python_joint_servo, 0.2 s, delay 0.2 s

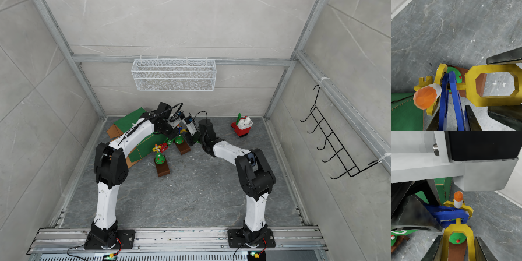R joints 27 111 73 12 -18 -9, 474 -7 157, 63 66 -41, 73 -69 1, 35. L joints -25 125 115 -50 10 19, 477 46 139, 36 -38 -85, -73 -69 -1, 25. Camera -124 -42 876, 65 -2 -76, -1 -100 2
right.servo_j([0.466, 1.934, 1.283, 0.212, -0.310, -0.158])
right.gripper.move(0.035)
left.servo_j([-0.440, 2.175, 1.999, -0.872, 0.182, 0.330])
left.gripper.move(0.025)

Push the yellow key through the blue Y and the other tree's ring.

right.servo_j([0.470, 1.953, 1.300, 0.209, -0.310, -0.150])
right.gripper.move(0.000)
left.servo_j([-0.439, 2.193, 2.039, -0.906, 0.184, 0.339])
left.gripper.move(0.012)
